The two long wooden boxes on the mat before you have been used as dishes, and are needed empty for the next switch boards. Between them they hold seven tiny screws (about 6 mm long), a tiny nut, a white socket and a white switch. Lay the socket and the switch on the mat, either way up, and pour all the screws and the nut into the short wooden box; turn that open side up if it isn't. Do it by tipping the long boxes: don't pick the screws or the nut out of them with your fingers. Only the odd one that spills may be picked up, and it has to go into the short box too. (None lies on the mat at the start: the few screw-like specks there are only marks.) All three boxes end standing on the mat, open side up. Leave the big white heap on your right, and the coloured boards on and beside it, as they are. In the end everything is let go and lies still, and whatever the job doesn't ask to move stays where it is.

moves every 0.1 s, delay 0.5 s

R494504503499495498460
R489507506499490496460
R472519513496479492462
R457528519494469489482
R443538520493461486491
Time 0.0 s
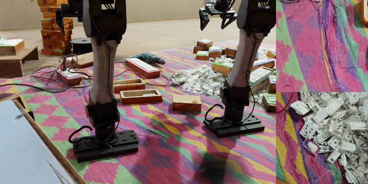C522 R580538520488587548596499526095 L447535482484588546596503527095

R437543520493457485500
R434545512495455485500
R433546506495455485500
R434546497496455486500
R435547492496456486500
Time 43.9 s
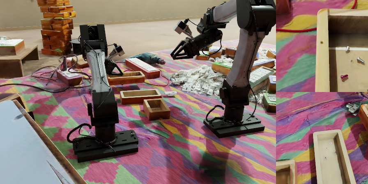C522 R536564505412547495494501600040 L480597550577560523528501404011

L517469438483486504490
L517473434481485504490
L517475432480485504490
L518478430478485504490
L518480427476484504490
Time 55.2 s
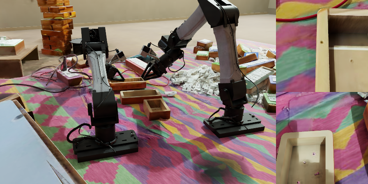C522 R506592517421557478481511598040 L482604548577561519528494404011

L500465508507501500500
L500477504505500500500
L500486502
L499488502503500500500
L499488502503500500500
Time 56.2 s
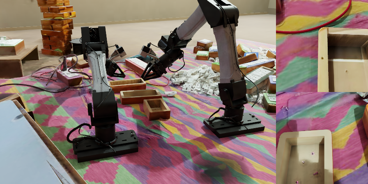C522 R506593517421557478481511598040 L482599549578560519527496404039

L499492503503500501500
L499496503
L499501502
L499504501
L500504500
L500504500
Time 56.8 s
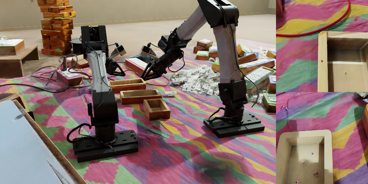C522 R506593517421557478481511598040 L483596549578559520527498404039

L499504500
L499504500
L500504500
L500504500
L499504500
L499504500
L500504500
L500504500
L500504500
L500504499
L500504499
R496507503502500501500 L499496498497498500500
R492513505503501502500 L498488496496496500500
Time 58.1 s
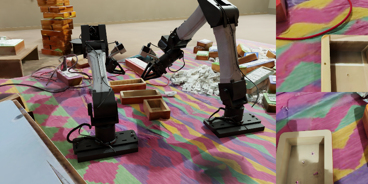C522 R506593517421557478481511598040 L482595550578559521527500404039

R490526504503501502500 L489469487494490501500
R490539502 L480452478493484502500
R496543498498502499500 L471430469493479504500
R500539497498502498500 L466417467495476506500
R502530497498502498500 L468422467495477506500
R503525497 L471434466494478505500
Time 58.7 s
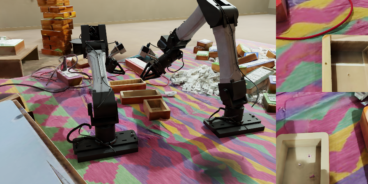C522 R505593518420557479481509598040 L482595550578559522527500404039

R504520496498502498500 L480456473493483504500
R505517495498502498500 L487473477493488502500
R504512496498501498500 L495489485493493501500
R504511496498501498500 L499497489493496500500
R504511496498501497500 L500499490494497500500
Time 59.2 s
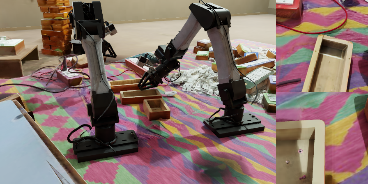C522 R502604518420556479481509598040 L471568537568563537551496414039

R504511496498501497500 L500499491495497500500
R504509496498501498500 L500498492495497501500
R504505497 L500498492496498501500
R502502499500501499460 L500497493497498501500
R501499501500501499460 L501496495
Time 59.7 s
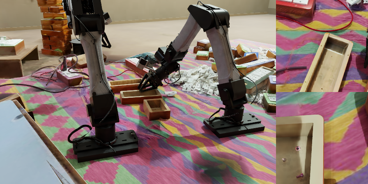C522 R502606518420556479481509598040 L466558533562565543560496420039

R501499501500501499483 L501496497
R501499501500501499490
R501499501500501499490
R501499501500501499490
hold
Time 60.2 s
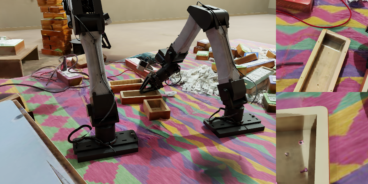C522 R503609517420557479482511598014 L466558531561567542561493421039

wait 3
R500492498500500499490
R500486495498500498490
R500473495
R499461495
R498451497
R494445500
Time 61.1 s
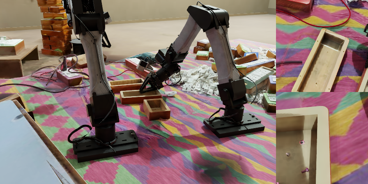C522 R503609516420557479482512598011 L466557531561567542562493422039

R499454494497501501490
R505466485493502498490
R520472467484506491490
R531474452477509486490
R542471437471512482490
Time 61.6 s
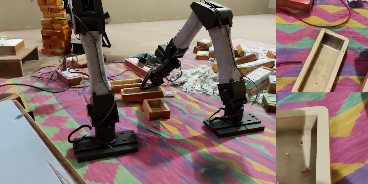C522 R504603516423560479484514598011 L466557531561567542562493422039

R547470429467513480490
R549470426466514479490
R550472425465514478490
R551472424464514477490
R551471424464514477490
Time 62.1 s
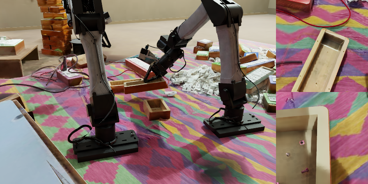C522 R508594511427565479492523597011 L466557531561567542562493422039

R547473428464514480490
R543474433464514482490
R529485451464514487490
R516493467463515491490
R506499480467514495490
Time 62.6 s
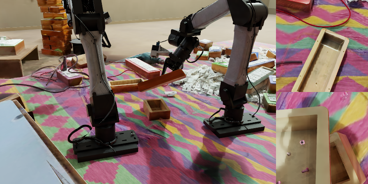C522 R527583485441573467521554582011 L466557531561567542562493422039

R500500487471512498490
R498495490479509501490
R497489491485506503490
R497486491489505504490
R497486491489504504490
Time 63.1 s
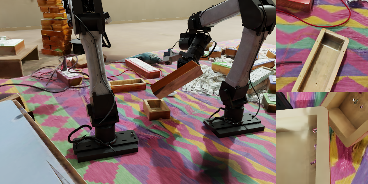C522 R540580468450571451546570555011 L466557531561567542562493422039

R497486491490504504490
R497486491490504504490
R497488491491503503490
R498490493493502503490
R499493495495501502490
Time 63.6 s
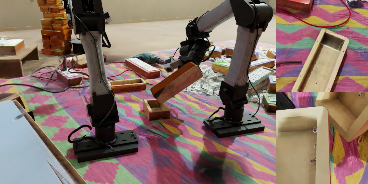C522 R540582467450567445551574543011 L466557531561567542562493422039

R500496497497501501490
hold
hold
hold
hold
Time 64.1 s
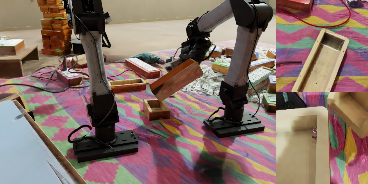C522 R539580465446561442551578535011 L466557531561567542562493422039

hold
R499503501495504497490
R497505501489509495490
R496508500482515488490
R494509499477519482490
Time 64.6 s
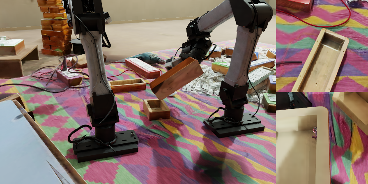C522 R539579465445559441551580533011 L466557531561567542562493422039

R490506500480520476490
R487503500483520472490
R484500501487518471490
R482496504490517471490
R480494509492516473490
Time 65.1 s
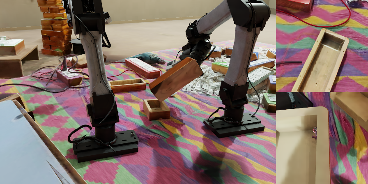C522 R539579464444557439555580524011 L466557531561567542562493422039

R480494511491516474490
R481497513488517476490
R481500513485517477490
R483501513482518481490
R483499513481519485490
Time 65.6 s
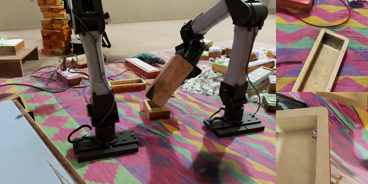C522 R535578461451558435582557488011 L466558531561567542562493422039

R485497514479520491490
R486496515478522495490
R490498518478523500490
R493499516478524503490
R497503512478524506490
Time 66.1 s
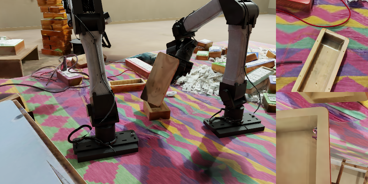C522 R529577464454558432589528463011 L466558531561567542562493422039

R499505512480524509490
R501507512483524512490
R503509512485524514490
R504510508488520512490
R504511506491516509490
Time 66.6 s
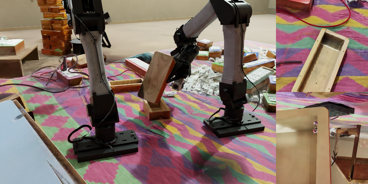C522 R527577469438540433576509435011 L466558531561567542562493422039

R501507504497509506490
R500504504501504504490
R499503503504501503490
R499503502503500502490
R499503501
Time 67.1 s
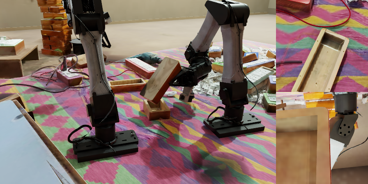C522 R529579471417518446553494416011 L466558531561567542562493422039

R500503501
R500503501
R500502500
hold
hold
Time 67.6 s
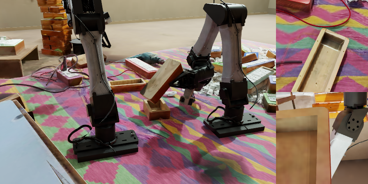C522 R529580472413511453547493412011 L466558531561567542562493422039

hold
hold
hold
R501497495500494493490
R503493490499487486490
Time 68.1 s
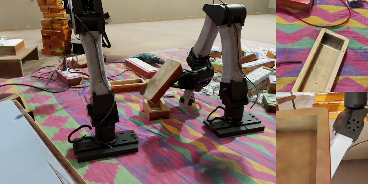C522 R529581472413511453547494412011 L466558531561567542562493422039

R502483487510476482490
R501475485520467481490
R503473482529463484490
R506477479533463488490
R507485482536464495490
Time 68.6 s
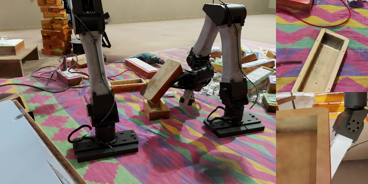C522 R529581472413513452548493412011 L466558531561567542562493422039

R505489487540464502490
R498495504542467514490
R490498519543470525490
R484504532543472532490
R478507540544473537490
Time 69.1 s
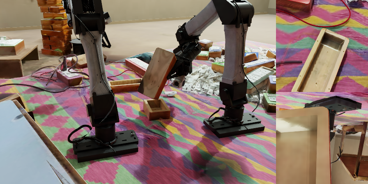C522 R527574471436541435575513435011 L466558531561567542562493422039

R476509545544473537490
R474510548545474537490
R473511552546474536490
R473510553548474536490
R472510553549474535490
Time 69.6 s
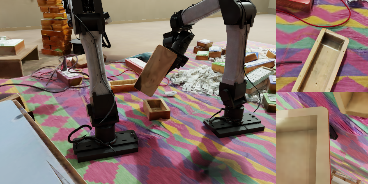C522 R524573473450563440584553485011 L466558531561567542562493422039

R471509554550475534490
R470508554552475533490
R470509554552475532490
R470509554553475531490
R470510554554475530490
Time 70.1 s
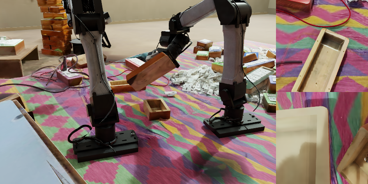C522 R517579487440565453552576538011 L466558531561567542562493422039

R472513551552477527490
R473517548550479525490
R480525534536485519490
R486532523523491513490
R490531513513495509490
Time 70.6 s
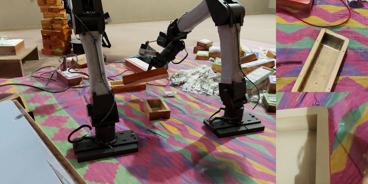C522 R510586502430563467514558580011 L466558531561567542562493422039

R492526509508498507490
R493518508506499507490
R493512507505499507490
R493508507505499506490
R494506505504499505490
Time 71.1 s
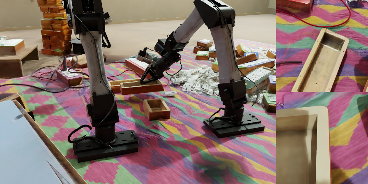C522 R504599516423560478485517597011 L466557531561567542562493422039

R495502505504499505490
R496501504503499504490
R496501504503499504490
R497501503503499504490
R499505504503500501530
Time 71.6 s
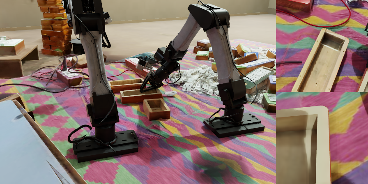C522 R503608516423560478484515598011 L466557531561567542562493422039

R502508504503501498530
R503500501501501498522
R504492498499500498500
R501476497499499500500
R498458499501499503500
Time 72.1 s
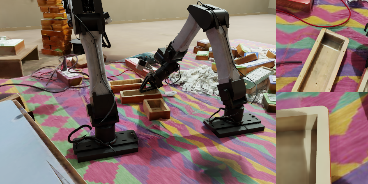C522 R503608517422559478483514598015 L466557531561567542562493422039

R496457502503499505500
R494462505504499506500
R496474504503499504500
R498483503
R498484503502500502500
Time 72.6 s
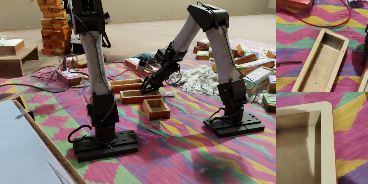C522 R504609516423559477483517597040 L466557531561567542562493422039

R497484504503500502500
R497485504503500503500
R498487504503500502500
R499492502
R500498501
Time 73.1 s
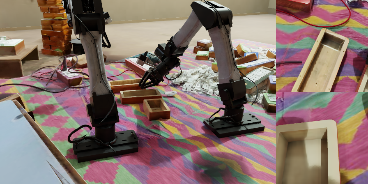C522 R503602515422558476482517597040 L466557531561567542562493422039

hold
hold
hold
hold
hold
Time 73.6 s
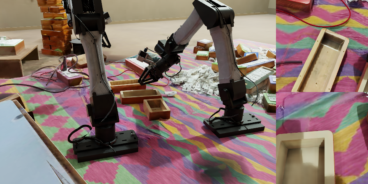C522 R502598516421557477482513597040 L466558531561567542562493422039

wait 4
R506496493500497497500
R511491487501495494500
R527488468506486487500
R540485453513477481500
R551486439518470476500
R558490430520466472500
R556496426518466471500
R555501426516469471500
R544506444511477477500
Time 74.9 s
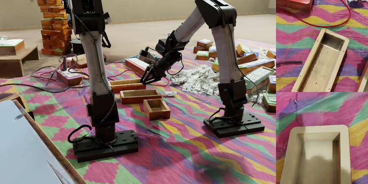C522 R505596513424560474478514596040 L466557531561567542562493422039

R532507460507484483500
R522510479503492487500
R516512487501496489500
R513511491500498491500
R511510492499498493500
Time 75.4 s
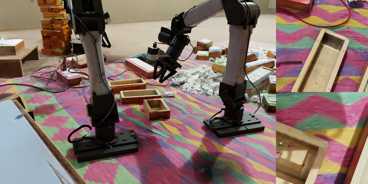C522 R521585489452583471443496582040 L466557531561567542562493422039

R510509492499498493500
R510509492499498493500
R508508493499498494500
R505505495499499496500
R503503498
